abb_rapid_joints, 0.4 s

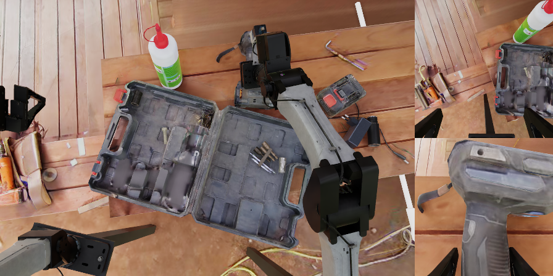R joints 26 145 121 -30 3 3, 567 -47 33, 54 21 -82, 36 -93 -1, 59. L joints 14 75 98 -84 7 11, 270 357 317, 48 0 -88, 2 -100 1, 95. Camera 157 -1 769, 25 5 -97, 22 -98 0
T_ROB_R: MoveAbsJ [25.6,145.4,121.0,-30.5,2.5,3.4], vmax, fine, tool0;
T_ROB_R: g_MoveTo 58.7;
T_ROB_L: MoveAbsJ [14.2,75.4,97.8,-84.3,6.9,11.1], vmax, fine, tool0;
T_ROB_L: g_MoveTo 94.6;

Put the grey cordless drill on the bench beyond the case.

T_ROB_R: MoveAbsJ [25.6,145.2,120.9,-31.4,2.9,3.6], vmax, fine, tool0;
T_ROB_R: g_MoveTo 35.5;
T_ROB_L: MoveAbsJ [13.9,75.6,97.4,-84.0,6.8,11.7], vmax, fine, tool0;
T_ROB_L: g_MoveTo 90.9;
